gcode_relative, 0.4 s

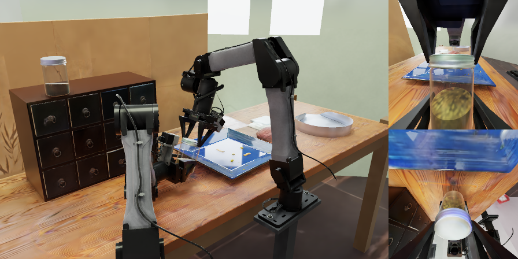R 318 -161 130, -3 39 -92, -100 -4 2, 65. L 314 -128 69, 7 -100 -2, -100 -7 2, 63. Camera -430 494 559, 70 -62 -37, -66 -75 0

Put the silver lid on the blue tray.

T1 G91 G1 X-0.1 Y0.0 Z1.0 A-1.0 B-8.8 C20.1 S24.0
T2 G91 G1 X-1.8 Y-0.1 Z1.1 A-0.1 B-0.1 C-0.6 S22.2
